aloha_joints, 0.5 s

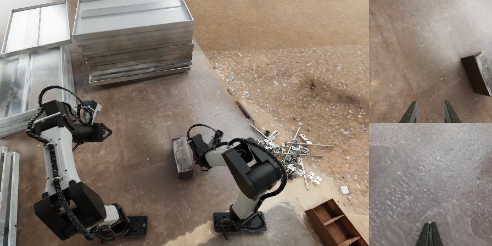R joints 30 98 36 -5 38 53, 316 -171 32, 57 -39 -72, -54 -84 3, 2. L joints 27 80 78 -70 34 29, 301 278 241, 49 -39 -78, -21 -92 32, 29. Camera -105 -18 881, 57 -1 -82, -3 -100 0
[0.476, 1.403, 1.366, -1.214, 0.602, 0.499, 0.31, 0.520, 1.714, 0.623, -0.083, 0.671, 0.933, 0.02]

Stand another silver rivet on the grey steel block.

[0.476, 1.403, 1.365, -1.214, 0.602, 0.499, 0.32, 0.483, 1.650, 0.972, -0.686, 0.453, 1.098, 0.00]
